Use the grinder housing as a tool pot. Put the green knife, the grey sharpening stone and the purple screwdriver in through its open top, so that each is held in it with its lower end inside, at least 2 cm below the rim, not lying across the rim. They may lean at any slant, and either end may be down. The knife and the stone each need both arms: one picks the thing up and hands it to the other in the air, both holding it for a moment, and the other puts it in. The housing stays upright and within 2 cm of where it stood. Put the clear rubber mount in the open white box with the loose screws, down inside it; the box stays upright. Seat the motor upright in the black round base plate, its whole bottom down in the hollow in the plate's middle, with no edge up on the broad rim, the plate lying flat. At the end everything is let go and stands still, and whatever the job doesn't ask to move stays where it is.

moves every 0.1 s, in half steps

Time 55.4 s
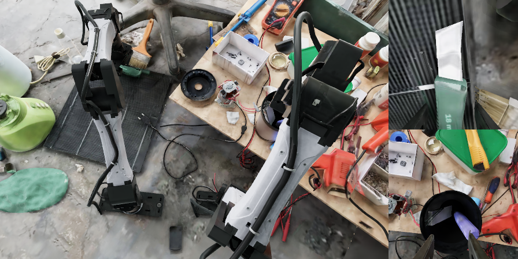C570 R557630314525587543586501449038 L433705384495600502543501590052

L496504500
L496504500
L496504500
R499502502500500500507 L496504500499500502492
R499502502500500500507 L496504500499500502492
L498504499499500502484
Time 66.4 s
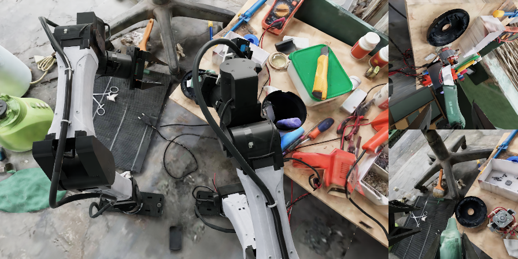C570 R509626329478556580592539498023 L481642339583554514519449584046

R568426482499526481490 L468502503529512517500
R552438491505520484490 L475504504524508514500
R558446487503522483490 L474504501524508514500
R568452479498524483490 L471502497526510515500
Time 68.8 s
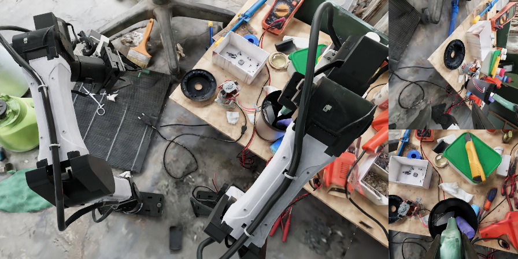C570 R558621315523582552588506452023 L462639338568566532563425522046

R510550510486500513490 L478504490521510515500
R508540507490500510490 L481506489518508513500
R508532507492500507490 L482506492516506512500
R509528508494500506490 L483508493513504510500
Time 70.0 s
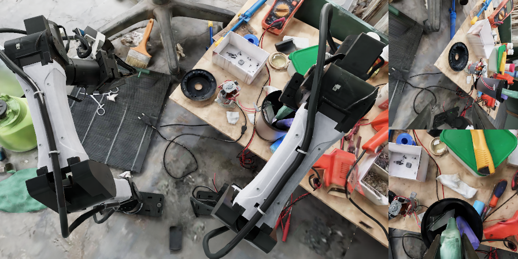C570 R560630317515588544587509452023 L459638337565567536570429507046

R504510500 L492508493504498505500
R504510500 L494504494
R503506502 L496502495
R502504501 L497502498
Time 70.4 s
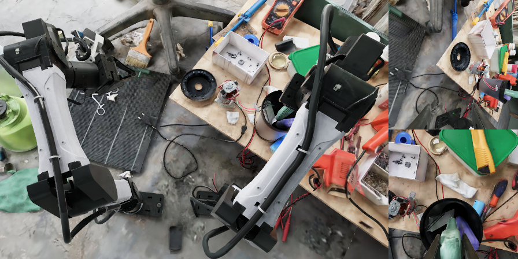C570 R560631317515589544587509452023 L458639336564567538571430506046

hold
hold
hold
hold
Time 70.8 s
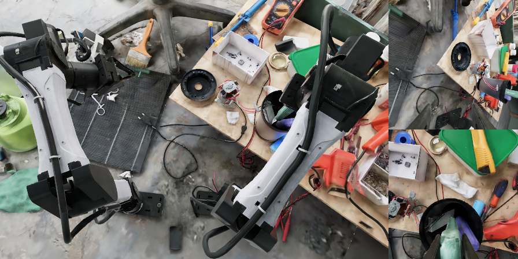C570 R560631317515589544587509452023 L458639336563568538571430507046

R500500500500502500540
R500500500500500500540
R500500500500500500534
R500502500500500500512
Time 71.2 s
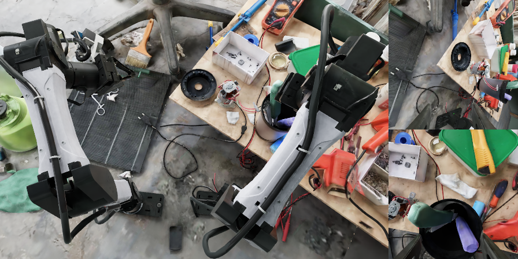C570 R561631317515589544587509452070 L458639336563568538571430506046

R500500500500502500506
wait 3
R503474499508500493500
R504448500519500488500
R478448517521506487500
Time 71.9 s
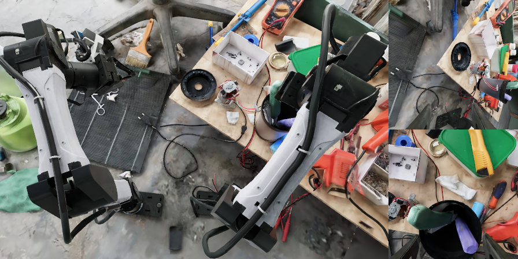C570 R561630318517587546587509452073 L458639336563568538571430506046

R450452534521512487500
R451466525514514492500
R457484522505526499500
R457496526501532503500
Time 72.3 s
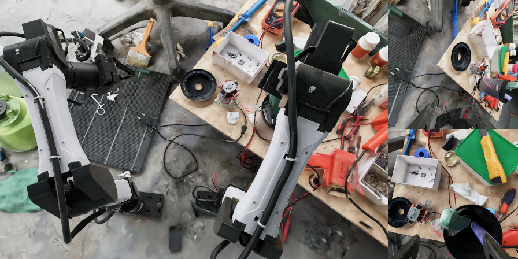C570 R550626324519584552587510452073 L458639336563568538571430506046

R447498536500534504500
R472496525502532501500
R473494526502534501500
R462490529502534504500
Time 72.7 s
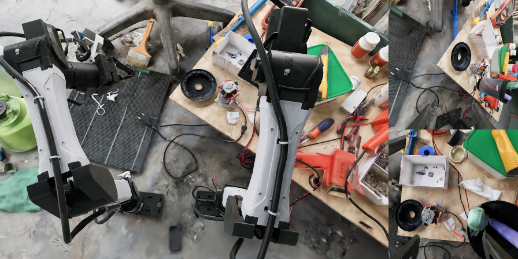C570 R541628330520586547582512444073 L458639336563568538571430506046

R446494541501532505500
R470492529503528502500
R473506526501530503500
R469516526497530505500
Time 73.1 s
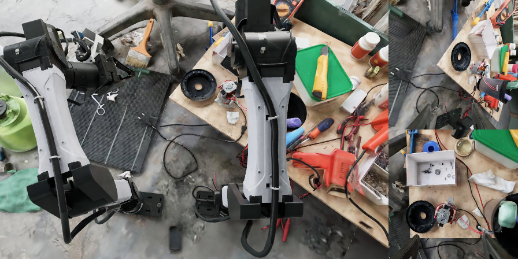C570 R533630335521588542575513436073 L458639336563568538571430506046

R458530533493530508500
R468550528487530506500
R481556517485530505500
R492556507485528503500
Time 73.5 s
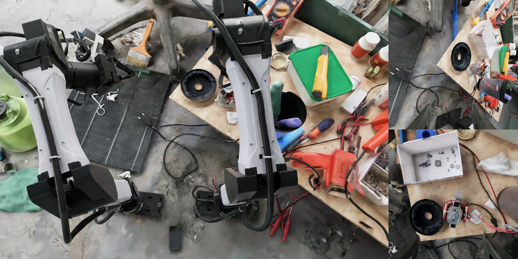C570 R527639340520593532566511426073 L458639336563568538571430506046

R496544502487520499500
R496542502487516499500
R497538501488514500500
R498538499487512499500
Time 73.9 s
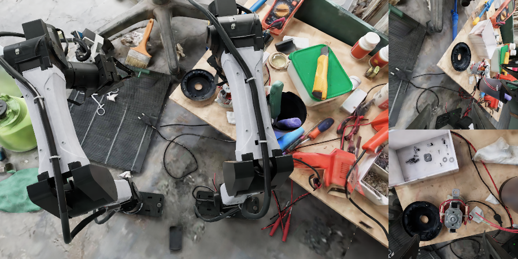C570 R526645340521595524560507421073 L458639336563568538571430506046

R497534501488510500500
R497528501491508499500
R498524499491506499500
R497522501493506500500
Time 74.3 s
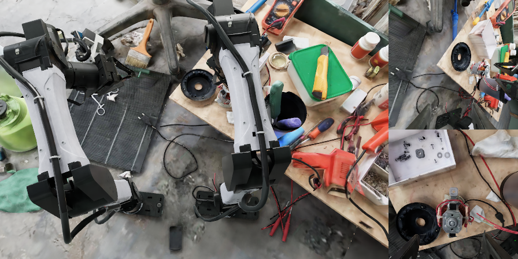C570 R526650340521596519557503418073 L458639336563568538571430506046

R497524501493506500500
R497524501491506499500
R497520501494504499500
R499514502
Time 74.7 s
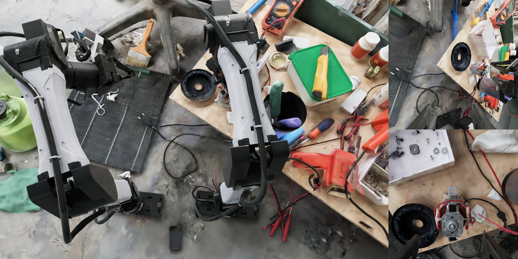C570 R526653340521597515555501417073 L458639336563568538571430506046

R500508500
R500504500
R500504500
R500504500
R500504500
R500504500
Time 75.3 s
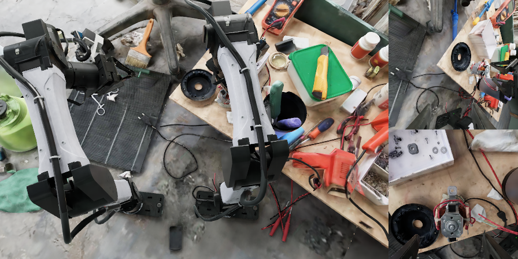C570 R526653340521597514555501416073 L458639336563568538571430506046

hold
hold
hold
hold
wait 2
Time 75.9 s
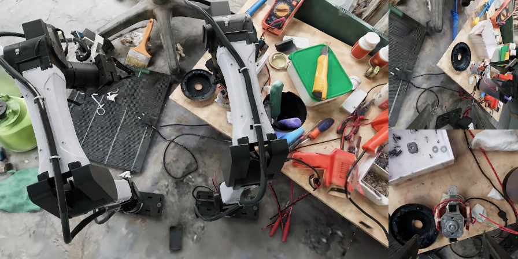C570 R525654340521597514555500416073 L458639336563568538571430506046

R510518503
R517538507
R514530504
R511524497
